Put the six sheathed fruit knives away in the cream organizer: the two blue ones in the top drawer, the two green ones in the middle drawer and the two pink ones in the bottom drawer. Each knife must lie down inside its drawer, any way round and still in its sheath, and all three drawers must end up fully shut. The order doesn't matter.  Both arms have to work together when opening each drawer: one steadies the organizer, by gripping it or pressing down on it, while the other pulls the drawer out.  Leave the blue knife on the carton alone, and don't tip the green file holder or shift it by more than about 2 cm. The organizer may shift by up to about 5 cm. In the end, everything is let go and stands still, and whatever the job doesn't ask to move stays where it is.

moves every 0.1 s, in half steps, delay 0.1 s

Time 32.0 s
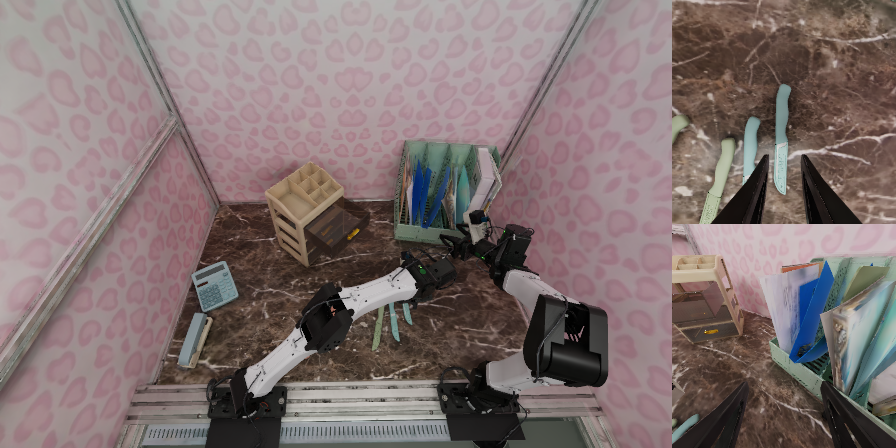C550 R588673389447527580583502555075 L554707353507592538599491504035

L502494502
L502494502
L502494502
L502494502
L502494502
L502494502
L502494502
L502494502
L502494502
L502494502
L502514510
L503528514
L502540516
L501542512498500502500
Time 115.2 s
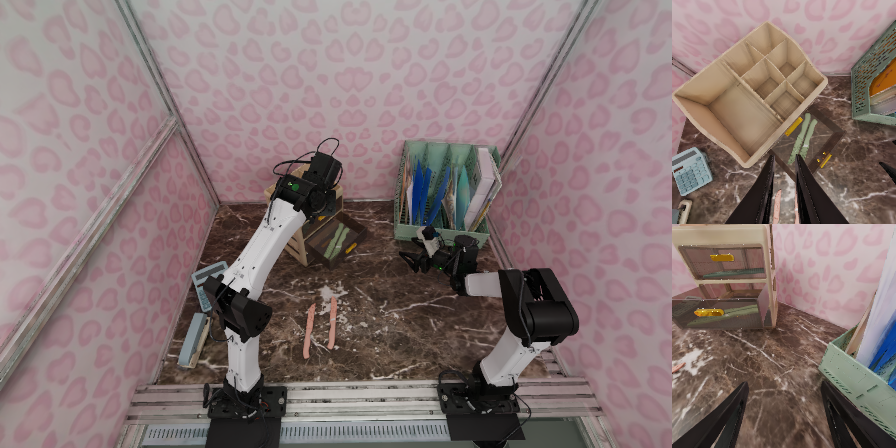C550 R558692388429527564567502574075 L482643392496575566600503503024

R458496485 L427476539519472494500
R436494478 L442496542515478495500
R420486471 L457510545511482495500
R433476476504504501500 L474514541509488496500
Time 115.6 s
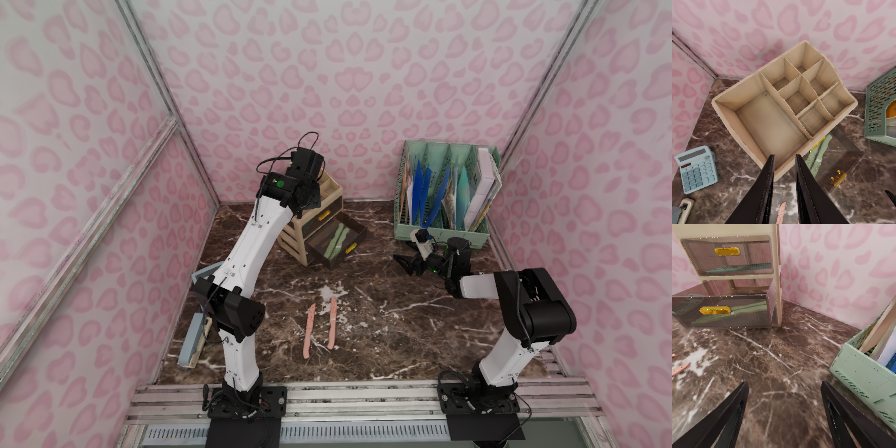C550 R551694385428530563566503575075 L473642396490572568599502512024

R436472481506508501500 L485526542507492496500
R436472481507510503500 L488542548503494497500
R432476478505508503500 L491554549
R429476477505508503500 L495556550495496497500
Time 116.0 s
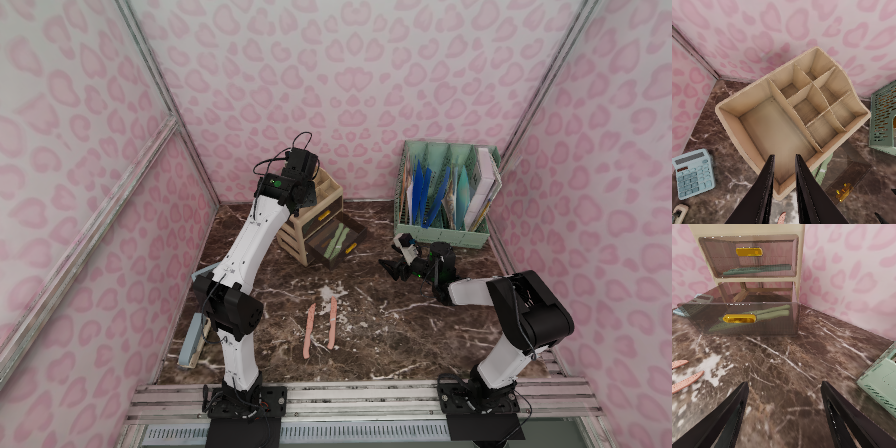C550 R536693380427530561565502576075 L470645401489571569599500516024

R430472481505510503500 L499560549489498496500
R435470484505510503500 L500556545487500497500
R435470494505510505500 L497550533483500496500
R436468506507512505500 L495548522481500496500
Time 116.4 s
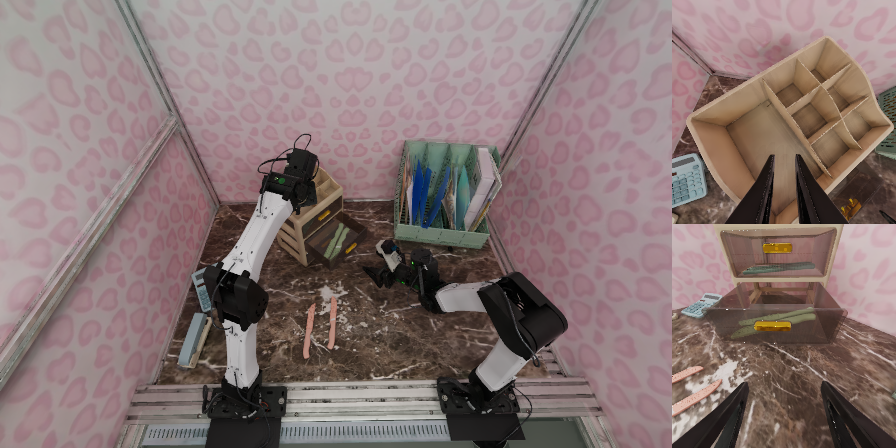C550 R526693375427531561564502576075 L470652407489575566599499517024

R439470528507510505500 L495546513485498497500
R444482543505510505500 L495554505485498499500
R456498551501510504500 L498554500490498500500
R459504548500508502500 L497554503492498500500
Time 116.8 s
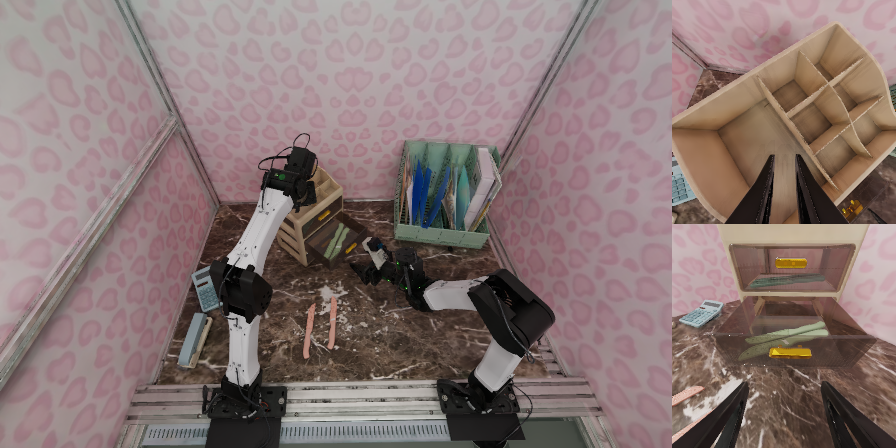C550 R516690377428529563566500575075 L469655408491578562599499516024

R460504540 L497548507
R461502535 L498528511
R452506543 L497522513505496497500
R440508552 L496530509
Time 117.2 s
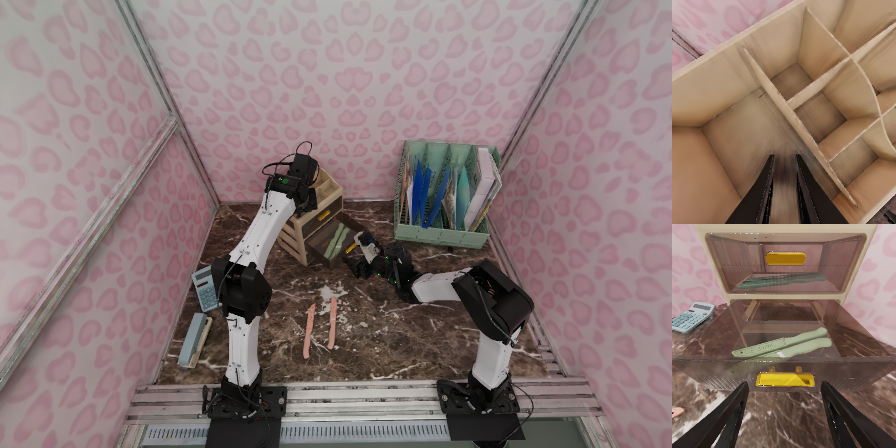C550 R510692385429529565567500574075 L469662407490580559599500516024

R452504541 L496530509
R450504542 L495530507
R445504545 L495530505
R429504559 L495532503
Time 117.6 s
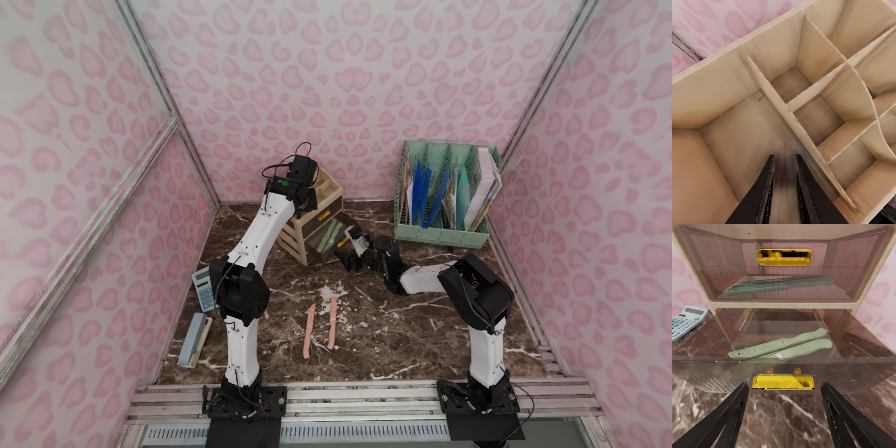C550 R502692392429528565567500574075 L470661408491579561599499516024

R428504561 L495532503
R440504550 L494532501
R451504540 L494532501
R463504529 L494530501494498501500
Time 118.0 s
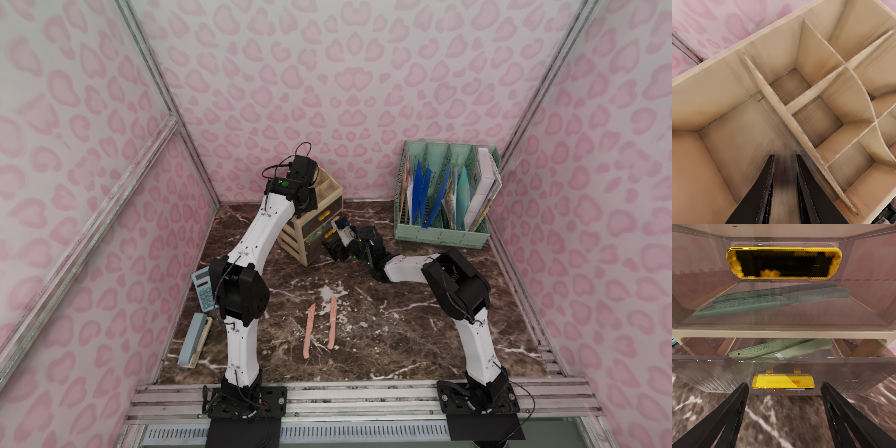C550 R493692401429527565567500574075 L470661409491578562599499516024

R470502523 L496530499494498501500
R477502515 L494530499494498501500
R482502512 L496530499492498502500
R485500507 L495530497492498502500
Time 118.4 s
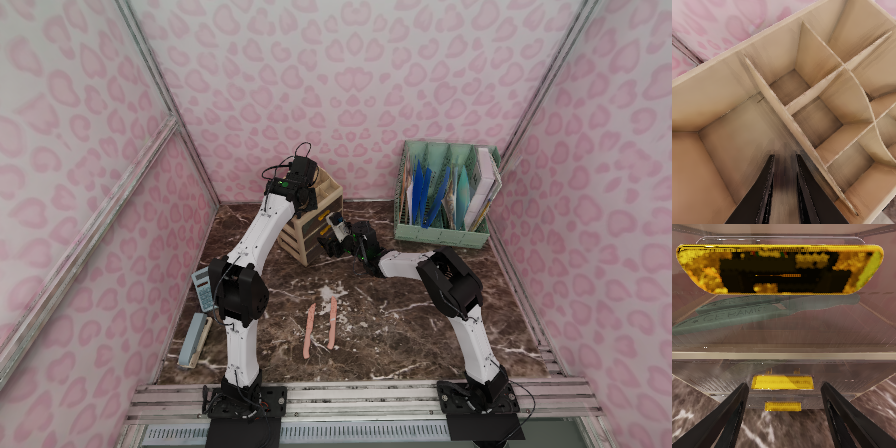C550 R490692404429528565568500574075 L470661409491578563599498516023

R485500505 L495530497492498502500
R486500503 L495530497490498502500
R486500503 L497530495490498502500
R498500492 L497530495490498502500
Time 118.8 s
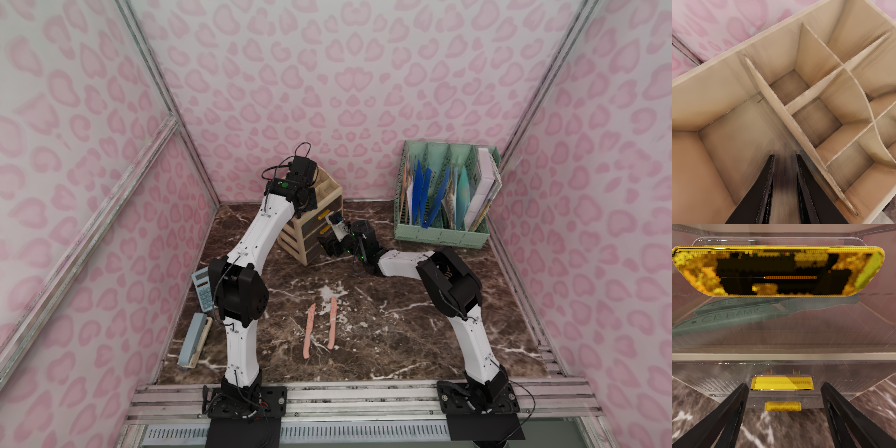C550 R489692404430529565568500574075 L469661409491577563599498517023

R510500481 L497530495490498500500
R526504468 L497530495490500500500
R537504457 L497530495490500502500
R529498467506500507500 L497530495490500502500
R515488484511500512500 L495530495490498502500
